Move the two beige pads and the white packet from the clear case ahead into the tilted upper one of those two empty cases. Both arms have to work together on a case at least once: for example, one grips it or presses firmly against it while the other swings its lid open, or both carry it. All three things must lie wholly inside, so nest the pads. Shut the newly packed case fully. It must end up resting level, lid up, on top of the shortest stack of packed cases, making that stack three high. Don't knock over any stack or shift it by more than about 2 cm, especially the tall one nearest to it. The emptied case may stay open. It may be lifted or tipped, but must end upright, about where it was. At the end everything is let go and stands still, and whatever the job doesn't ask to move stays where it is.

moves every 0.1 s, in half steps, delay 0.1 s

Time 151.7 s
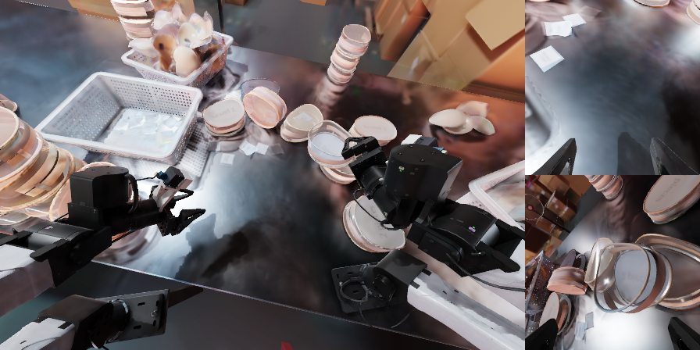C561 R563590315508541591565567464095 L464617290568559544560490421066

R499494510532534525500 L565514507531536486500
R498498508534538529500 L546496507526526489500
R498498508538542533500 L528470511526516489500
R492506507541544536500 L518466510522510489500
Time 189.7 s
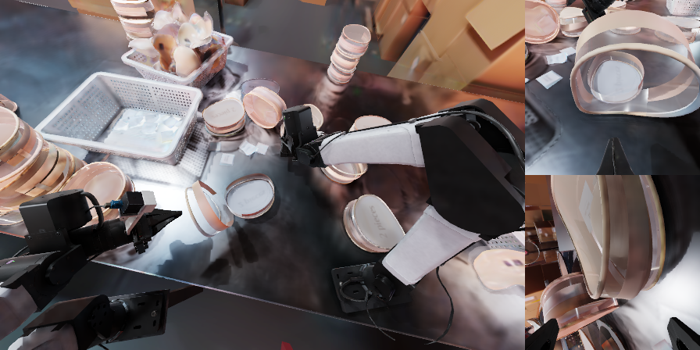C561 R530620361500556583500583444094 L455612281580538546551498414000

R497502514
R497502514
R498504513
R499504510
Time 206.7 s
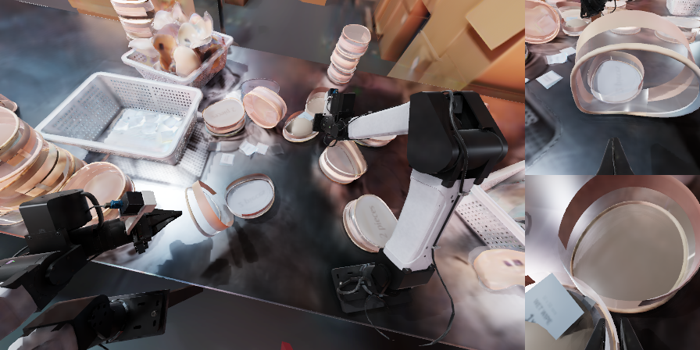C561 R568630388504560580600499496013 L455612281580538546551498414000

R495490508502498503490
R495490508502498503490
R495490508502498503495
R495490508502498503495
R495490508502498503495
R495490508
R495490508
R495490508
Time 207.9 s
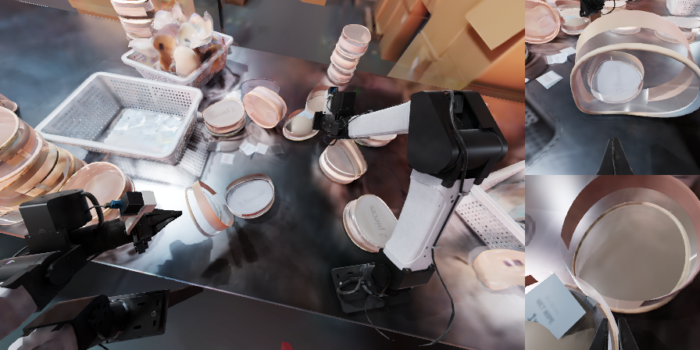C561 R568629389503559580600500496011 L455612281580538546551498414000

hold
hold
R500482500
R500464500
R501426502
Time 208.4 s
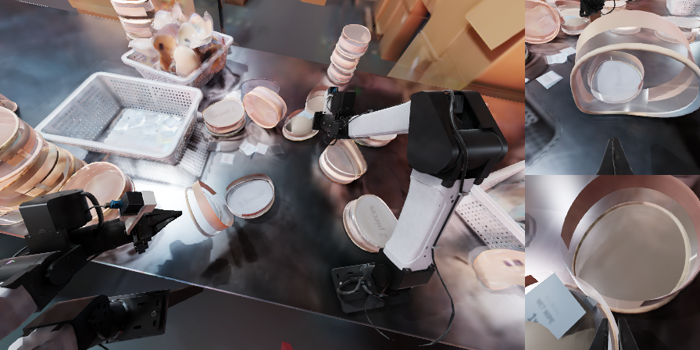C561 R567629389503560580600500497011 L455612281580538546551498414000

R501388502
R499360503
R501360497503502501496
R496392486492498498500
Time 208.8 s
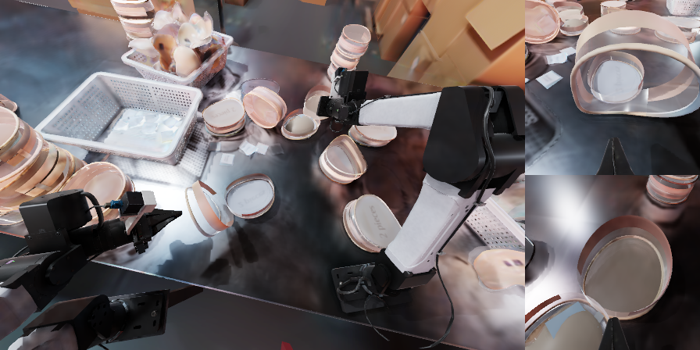C561 R567609392502554584600501497000 L455612281580538546551498414000

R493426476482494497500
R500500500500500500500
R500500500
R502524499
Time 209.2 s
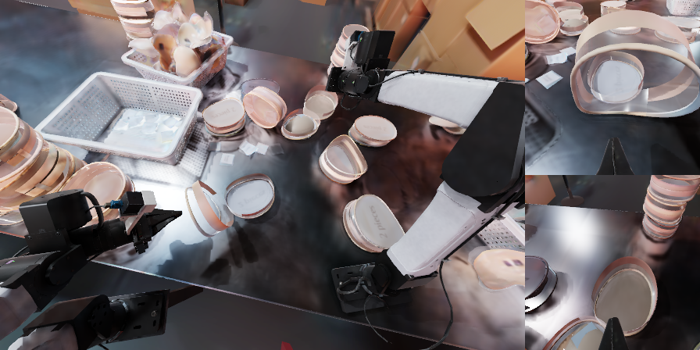C561 R566590394501549587600503498000 L455612281580538546551498414000

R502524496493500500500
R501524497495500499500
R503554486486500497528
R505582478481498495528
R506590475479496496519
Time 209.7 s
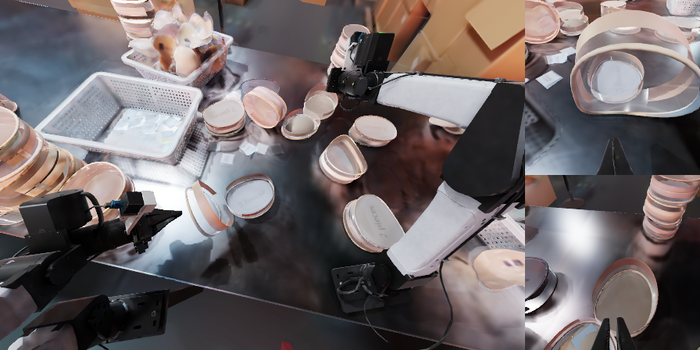C561 R566590394500548588600503498017 L455612281580538546551498414000

R507612470474496495500
R507612470475496494500
R505614469475494494500
R502600476478496495500
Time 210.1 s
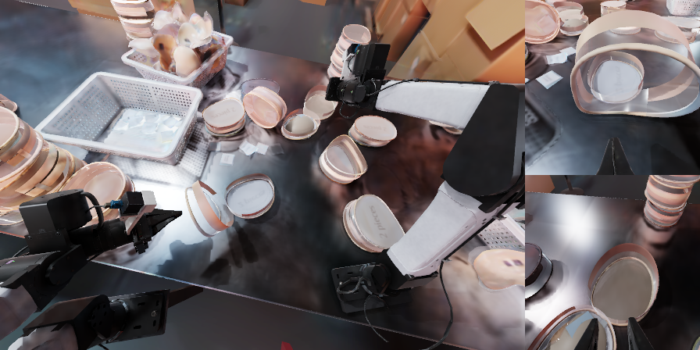C561 R567599390499554584600503499027 L455612281580538546551498414000

R503596477478496495500
R502592480480496494500
R503598477478496495500
R504600476477496493500
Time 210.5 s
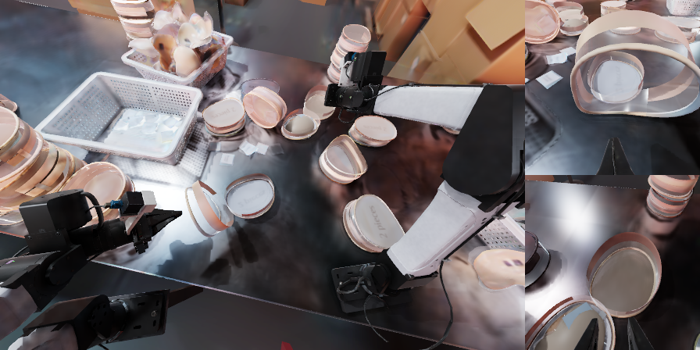C561 R567602389498556583600503500027 L455612281580538546551498414000

R504596476478496495500
R503590477480496494500
R503588477480496494500
R503588477480496494500
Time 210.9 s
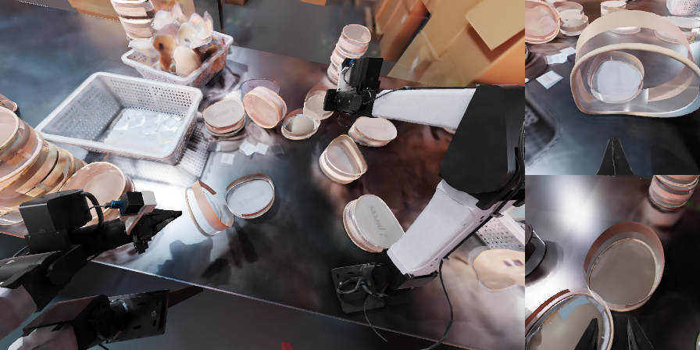C561 R568606388498559581600502501027 L455612281580538546551498414000

R503588477481498495500
R504584479481498495500
R505578481482498494500
R503572482484498496500
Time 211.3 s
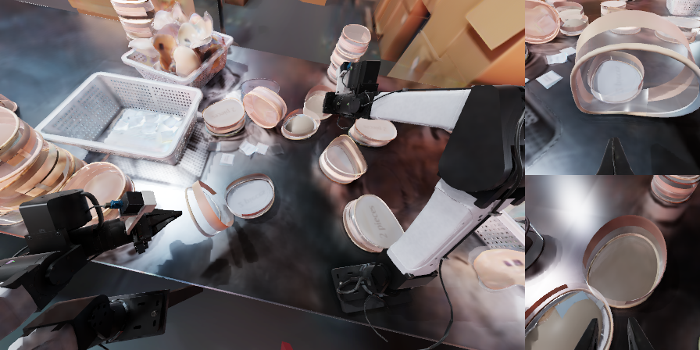C561 R568609387498560580600502502027 L455612281580538546551498414000

R503570482485498495500
R503568482485498495500
R502570480484498496500
R501562483485498495500
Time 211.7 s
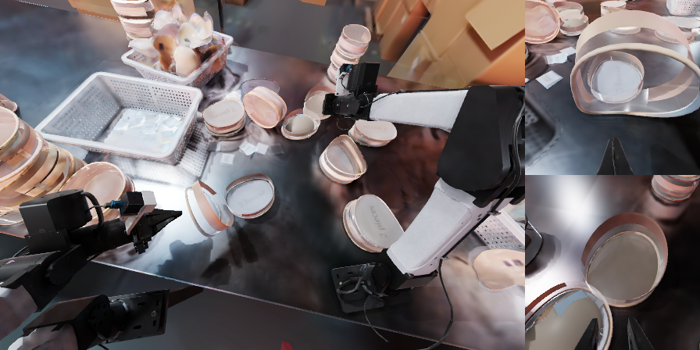C561 R568611387498561579600501502027 L455612281580538546551498414000

R502538487489500497500
R501514495
hold
hold
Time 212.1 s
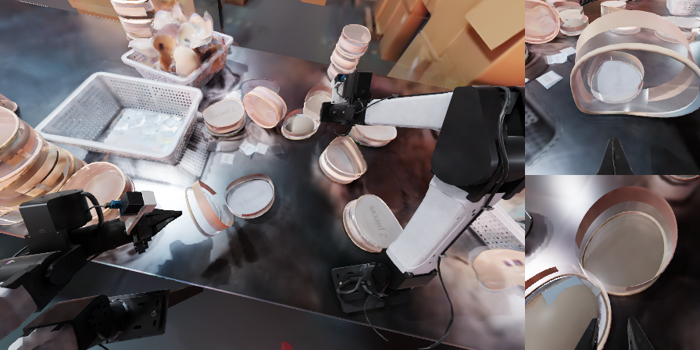C561 R568618385498566575600500503027 L455612281580538546551498414000

hold
hold
R500494500
R498494501
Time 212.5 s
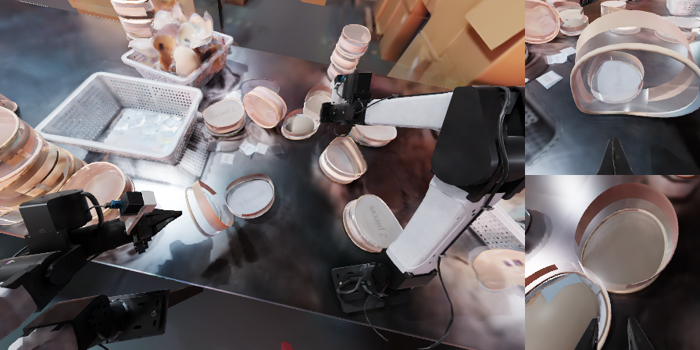C561 R568618384498566575600500503027 L455612281580538546551498414000

R499492503
R499492503
R499492503
R499492503
R498492504
R499492503
R499492503
R499492503
R499492503
R499494503
R498496501
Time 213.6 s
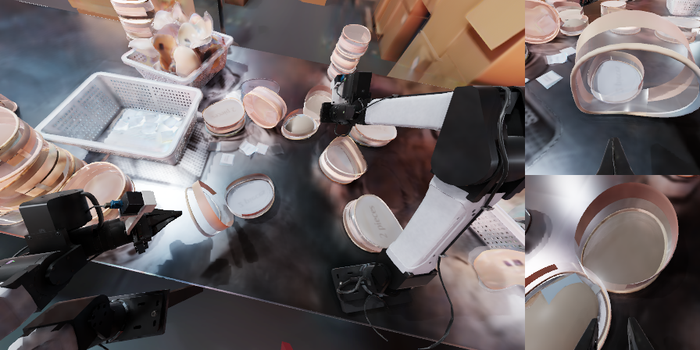C561 R568618385498567575600500503027 L455612281580538546551498414000

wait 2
R499512505496512500491
R500526512491522501491
R502542515487532501495
R499568510480534502500
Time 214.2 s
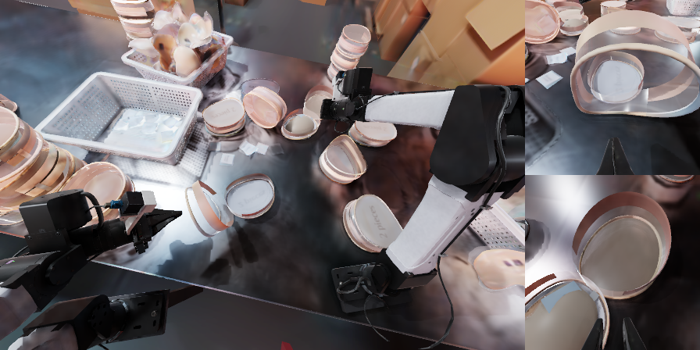C561 R569616387502565576600501497019 L455612281580538546551498414000

R501576495479528501500
R508572486481520500500
R512562488487516498500
R509546492492510498500
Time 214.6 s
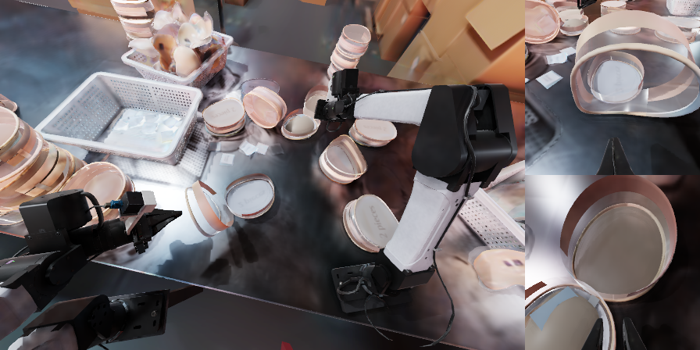C561 R568622388509570571599501486019 L455612281580538546551498414000

R507548496492508498500
R503546498495506499500
R503546498495504499500
R503546501
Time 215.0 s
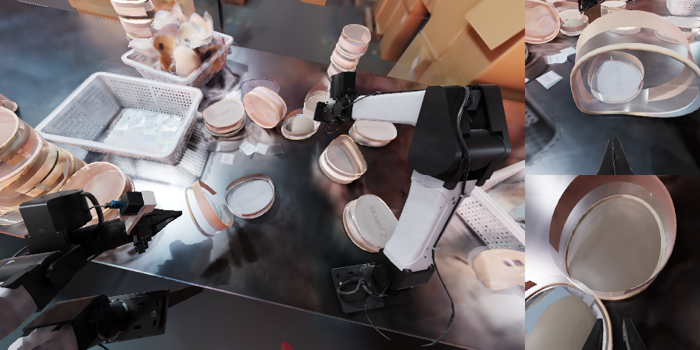C561 R568625388510571570599501484019 L455612281580538546551498414000

R503546501
R503546501
R503540501
R502534499
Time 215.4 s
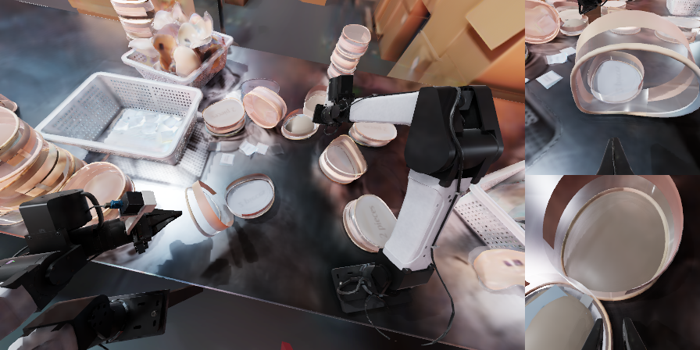C561 R568627389510571569599501484019 L455612281580538546551498414000

R503532498
R503530498
R502530496
R502532496
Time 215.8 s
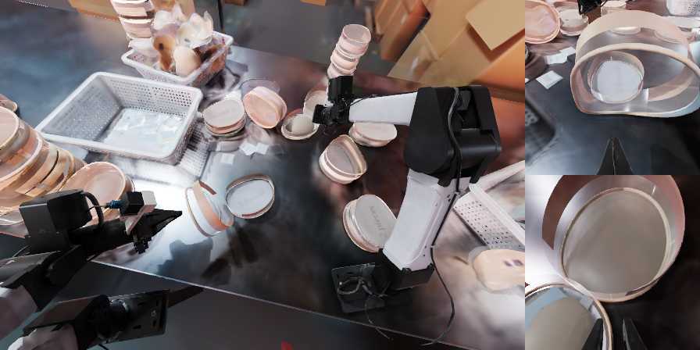C561 R568628389510571570599501484019 L455612281580538546551498414000

R502528496
R502520496
R506516494
R506514494
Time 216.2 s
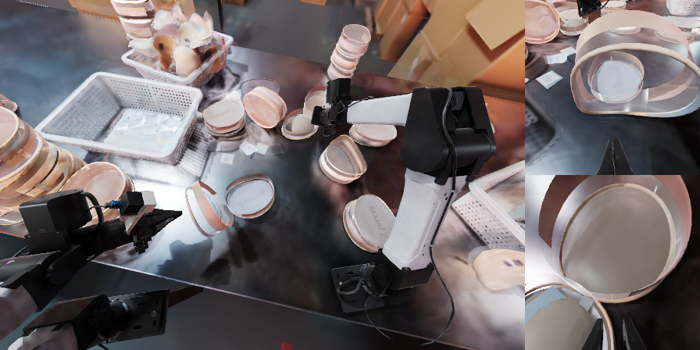C561 R568629389510571570599501484019 L455612281580538546551498414000

R505514492
R505512492
R505512492
R502510492
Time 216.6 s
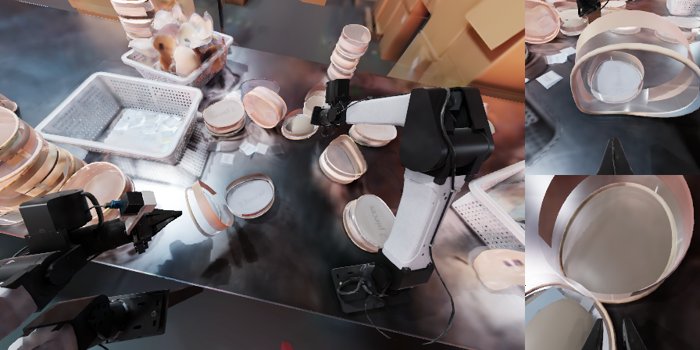C561 R568630389511571570599501484019 L455612281580538546551498414000

R502510492
R502510492
R502510492
R503510493
R503508493
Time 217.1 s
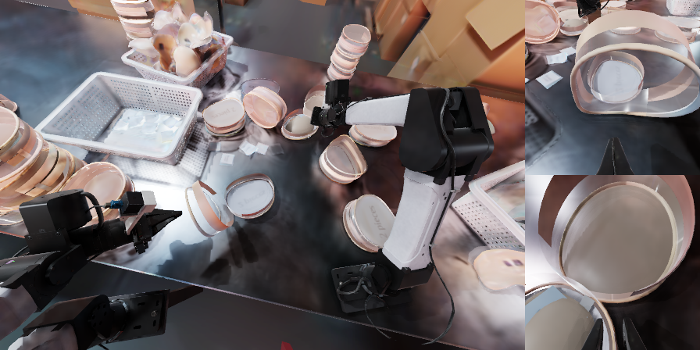C561 R568631389511571569599501484019 L455612281580538546551498414000

hold
R499488503
R499488503
R499488503
R499488503
R499488503
R501486502495500503500
R500482500488502503500
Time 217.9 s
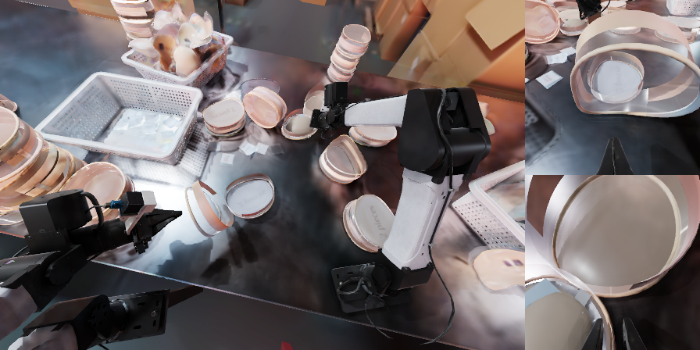C561 R568633388511573568599500484019 L455612281580538546551498414000

R501480497483502506500
R497478499481502507500
R496486500488500507500
R494496501492500507500
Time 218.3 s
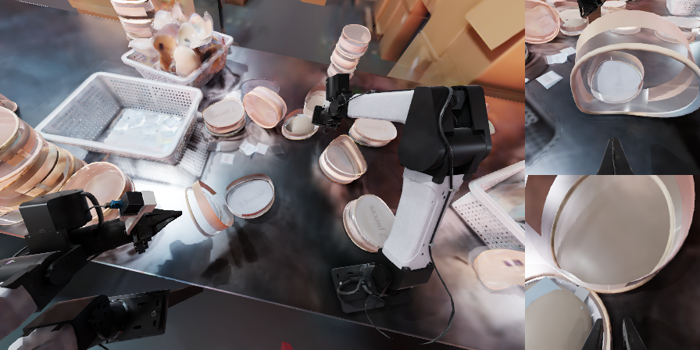C561 R569629387512578561598498482019 L455612281580538546551498414000

R491506501497498507500
R492504502
R492502507
R492502507
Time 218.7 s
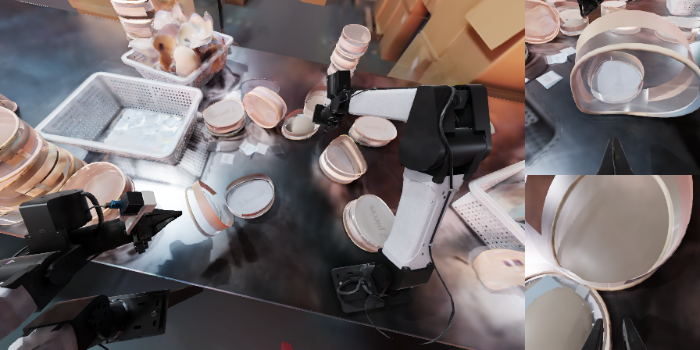C561 R569629386512580559598499482019 L455612281580538546551498414000

R494500509
R495498510
R496494509
R496492509
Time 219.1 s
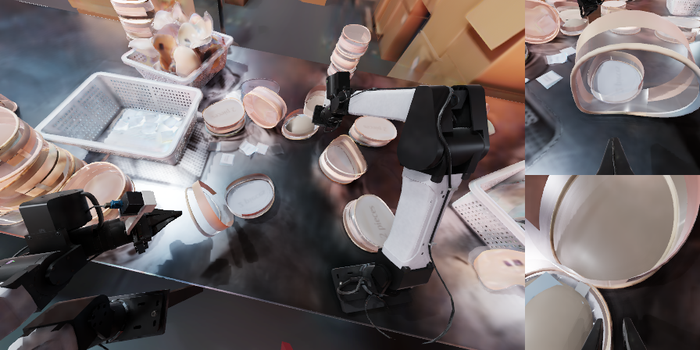C561 R568630386511581558598500482019 L455612281580538546551498414000

R497492507
R498492508
R499494505
R499494505
R500496504
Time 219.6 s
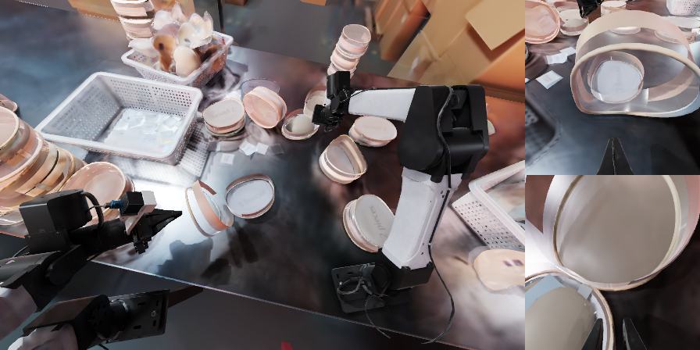C561 R568630387510580559598501483019 L455612281580538546551498414000

R499496503
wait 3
R499502498
R499506498
R501508497
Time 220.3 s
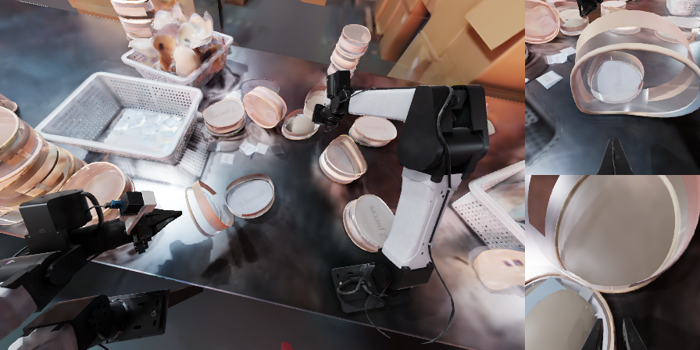C561 R568630387510580560598501483019 L455612281580538546551498414000

R500512496
R500514493
R499514491
R501516490
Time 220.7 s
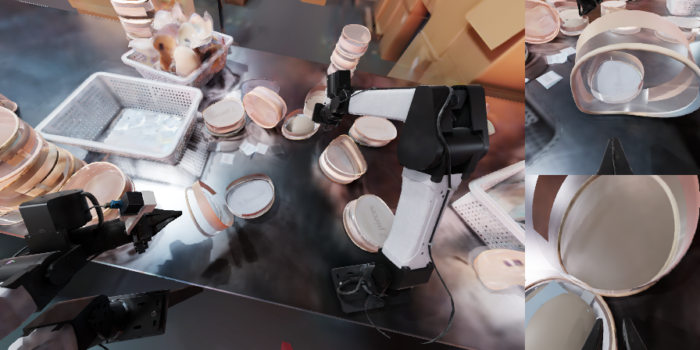C561 R568629388510579561598502483019 L455612281580538546551498414000

R500518488
R500518488
R500518488
R500516488
R501514490
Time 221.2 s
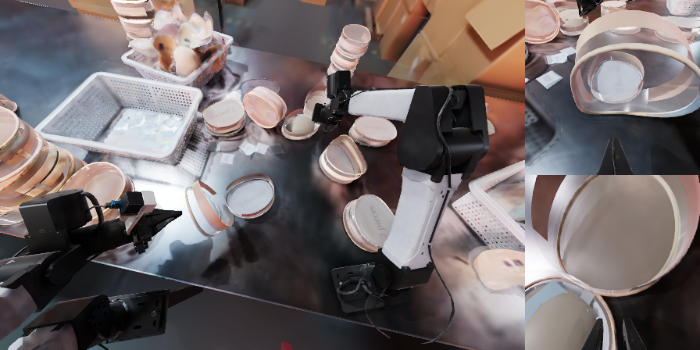C561 R568630388510579560598501483019 L455612281580538546551498414000

R501508495
R501506497
hold
hold
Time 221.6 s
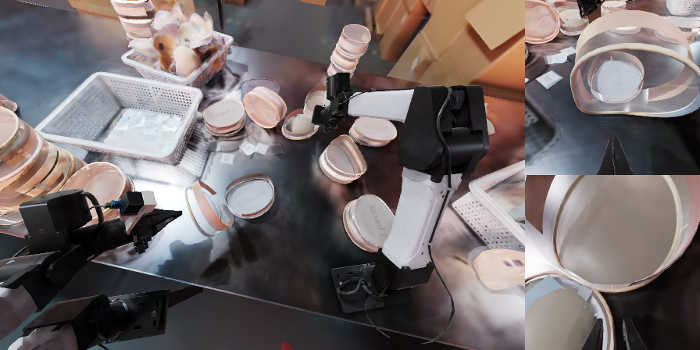C561 R568631387510580560598501483019 L455612281580538546551498414000

R500506500
R500508500
R500506500
hold
hold
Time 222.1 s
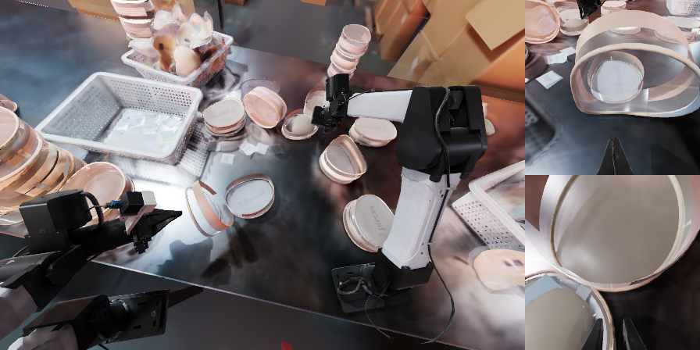C561 R568632387510580559598501483019 L455612281580538546551498414000

hold
R500500500500500500491
R500500500500500500491
R500500500500500500488
R502500499499500498490
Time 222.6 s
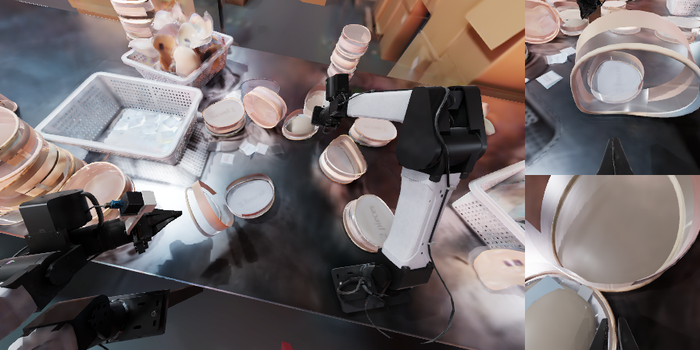C561 R567632387509580560599502483006 L455612281580538546551498414000

R503500498499502498495
R503502498
R503502498
R503502498
R503500498
R503502498
R503502498
R503500498
hold
R503500498
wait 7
R503490498
R506480499
R506458499
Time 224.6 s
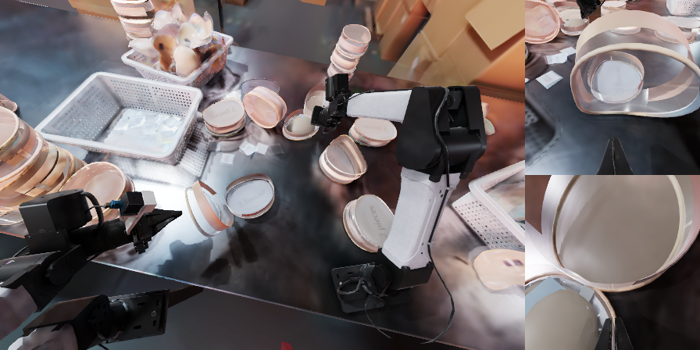C561 R568632387510580560598502482005 L455612281580538546551498414000

R508438498
R507408500
R504378502
R502350508509496504496
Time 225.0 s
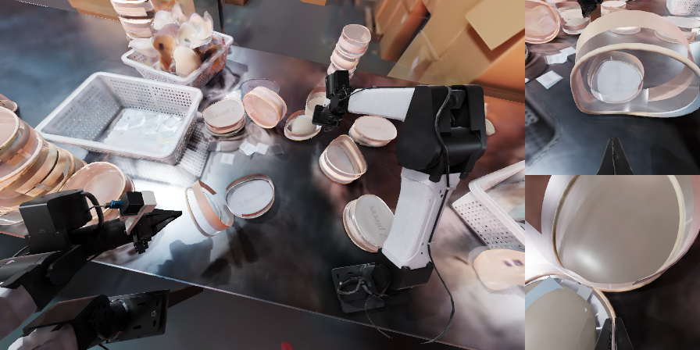C561 R569630385513583554598497481005 L455612281580538546551498414000

R494358518516496507496
R488344523522494510496
R481340519521488511496
R474330511520482509496
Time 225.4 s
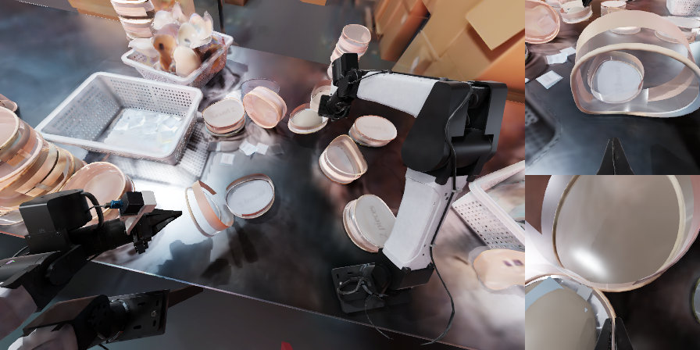C561 R571619385515584552598494480005 L455612281580538546551498414000

R472352512521484511496
R455366504521470511496
R434382495521458511496
R418396491521446511496
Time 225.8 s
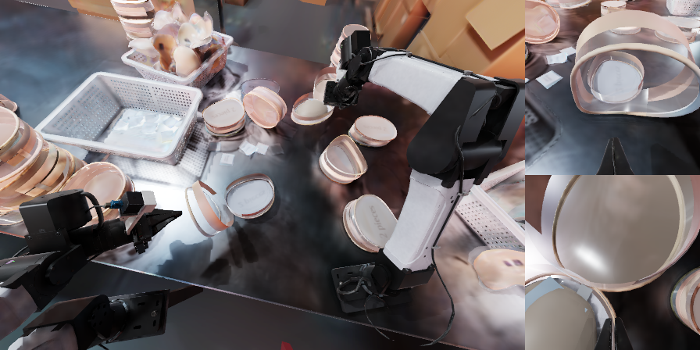C561 R571607384514584553599492486005 L455612281580538546551498414000

R408400490523438512496
R397406488523434512496
R393410490523432512496
R394410494523432512496
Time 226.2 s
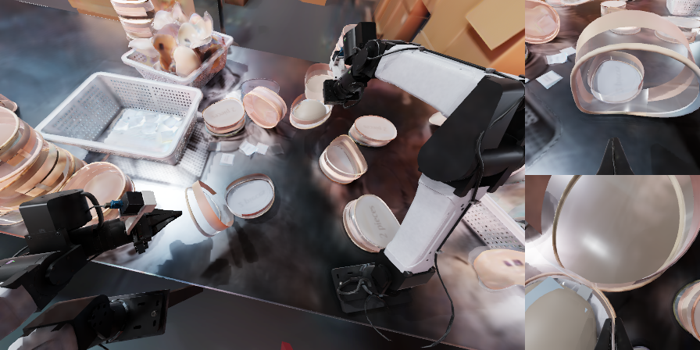C561 R562601380501584554599491512005 L455612281580538546551498414000

R394410491524432513496
R397410488524432513496
R395408481524430513496
R393410478523430514496
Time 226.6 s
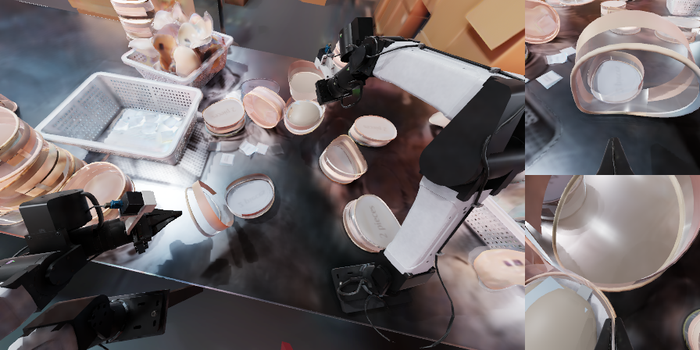C561 R552599378487584553592490538005 L455612281580538546551498414000

R391414475523430514496
R387420472523430514496
R385420471523430514496
R381426469522430517496
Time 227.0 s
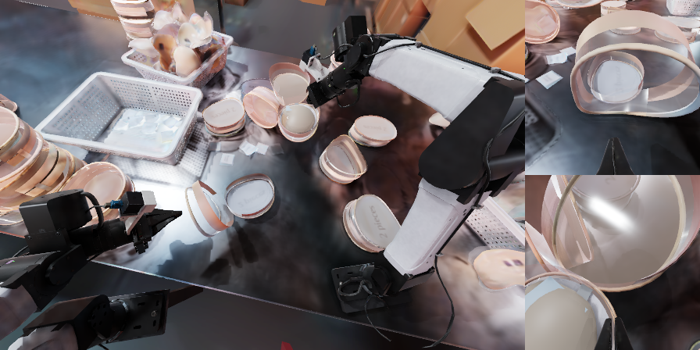C561 R543599374476584548580489559005 L455612281580538546551498414000

R378432468522430517496
R377448467520430518496
R376462465519432516496
R397464473516446518496
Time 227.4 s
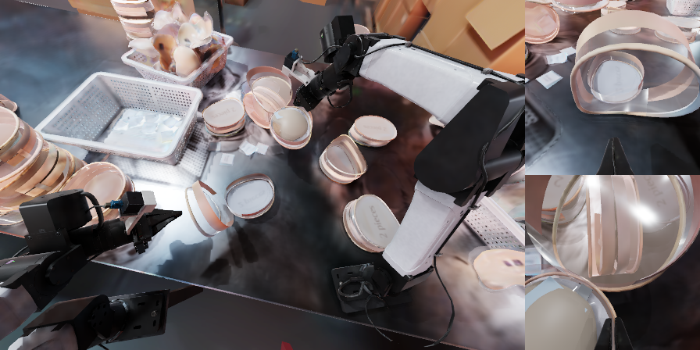C561 R531598369464583542560486579005 L455612281580538546551498414000

R398478475513448518496
R398494475510448517496
R408494479509452518496
R400494469511450519496
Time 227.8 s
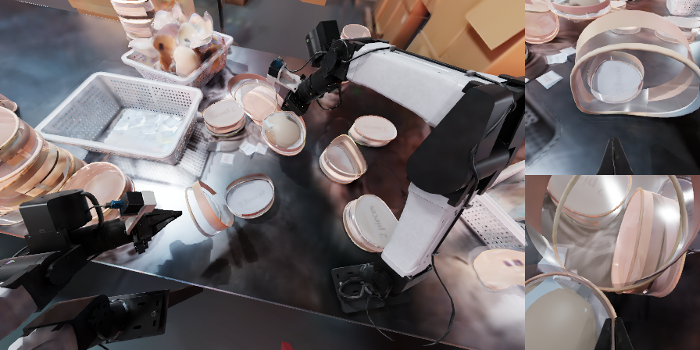C561 R521601365458584535542484589005 L455612281580538546551498414000

R397486461516450518496
R403480463517454520496
R412480448520462518496
R426474444524470521496
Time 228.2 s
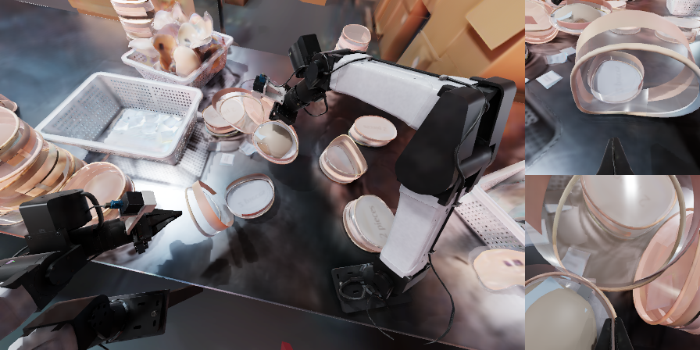C561 R511607360454584528525482595005 L455612281580538546551498414000

R439462446527476521496
R447428471531482524496
R449406489534486526496
R454408493534488526496
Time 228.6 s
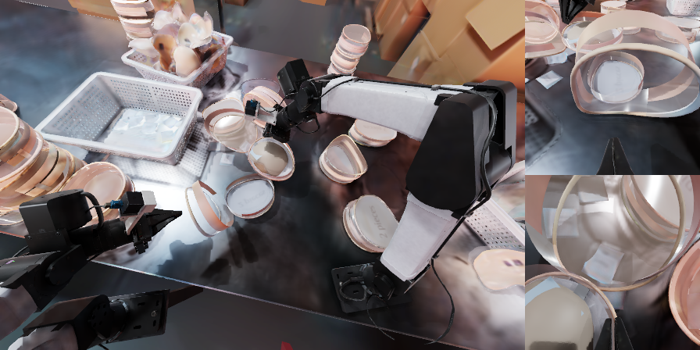C561 R508614350454585525516480597005 L455612281580538546551498414000

R459424483528490523496
R458432481525488522496
R458434485522490522496
R461432489523490523496
